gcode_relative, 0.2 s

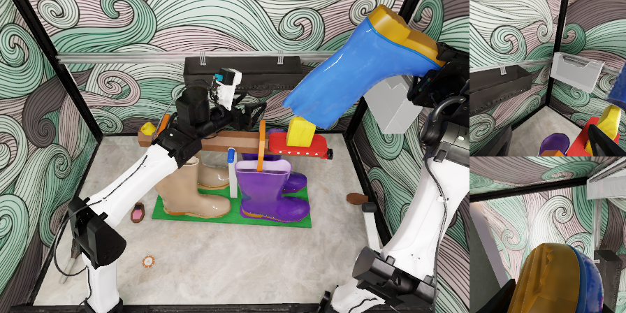R 387 -462 580, 99 -11 3, 5 14 -99, 64. L 447 -97 436, 62 -78 -1, -78 -62 13, 79. Camera -127 -56 888, 64 1 -77, 0 -100 -1

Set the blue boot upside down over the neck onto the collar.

T1 G91 G1 X0.4 Y0.1 Z-2.4 A0.0 B0.0 C0.0 S53.3
T2 G91 G1 X0.0 Y0.0 Z0.0 A0.0 B0.0 C0.0 S78.7
